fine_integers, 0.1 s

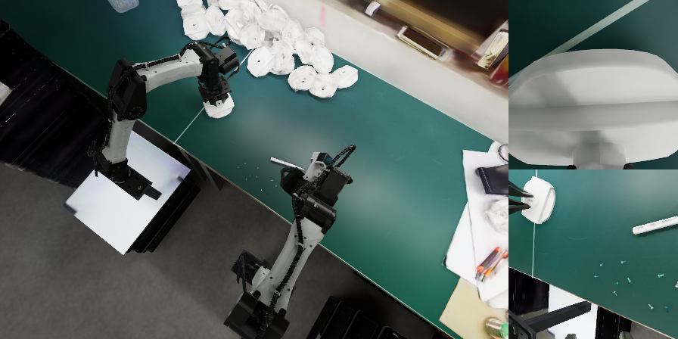R 286 -195 201, 35 65 -68, 8 -74 -67, 24. L 423 181 56, 2 -3 -100, 86 -51 4, 25. Camera 52 -244 970, 24 17 -96, 57 -82 -1
28563,-19455,20061,-23625,647,-4612,2435,42297,18053,5609,26944,15361,28,2495

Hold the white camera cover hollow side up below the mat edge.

30273,-17588,19840,-22442,756,-3881,2362,42249,17296,9528,25937,13362,497,0
